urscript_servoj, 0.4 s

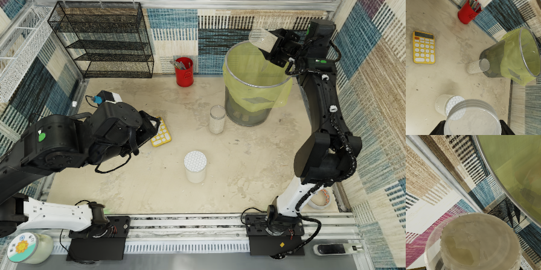R joints -7 99 101 -20 -39 114, 513 -267 381, 81 52 -25, -49 39 -78, 52. L joints -67 69 93 -72 -30 -83, 188 89 359, 68 -34 -65, 21 -76 62, 55. Camera -129 -45 842, 52 -1 -85, -1 -100 1
servoj([-0.1254, 1.7346, 1.7653, -0.3419, -0.6843, 1.9962]) # right
rq_move(113) # right
servoj([-1.1697, 1.1990, 1.6189, -1.2578, -0.5258, -1.4503]) # left
rq_move(106) # left

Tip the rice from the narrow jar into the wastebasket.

servoj([-0.1561, 1.7829, 1.7944, -0.2333, -0.6429, 2.0188]) # right
rq_move(225) # right
rq_move(216) # left
